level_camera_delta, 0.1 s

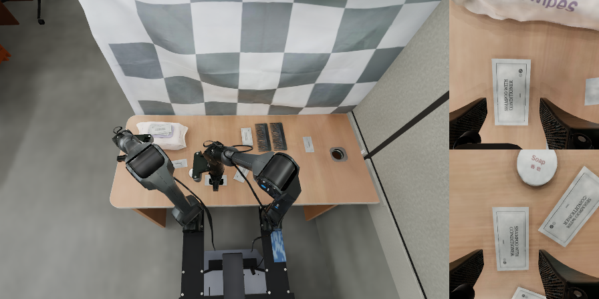R -32 897 335, 0 100 -1, 2 1 100, 61. L -345 906 391, 1 100 -1, 100 -1 6, 60. Camera 940, 0 89 46, 100 0 0

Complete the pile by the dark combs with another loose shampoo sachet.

R499503497500498500501 L497498502501500501501
